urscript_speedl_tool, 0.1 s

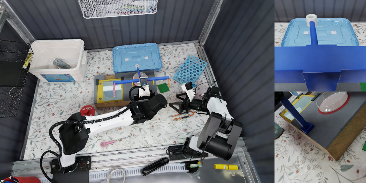R 182 799 361, -84 38 39, 53 46 71, 93. L 11 738 407, -9 36 93, 100 0 9, 14. Camera 923, -2 89 46, 100 2 0

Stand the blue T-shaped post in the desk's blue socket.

speedl(in_tool([0.000, 0.000, 0.000, 0.00, 0.00, 0.00]), a=5) # right
rq_move(0) # right
speedl(in_tool([-0.035, -0.001, 0.013, 0.00, 0.00, 0.00]), a=5) # left
rq_move(253) # left
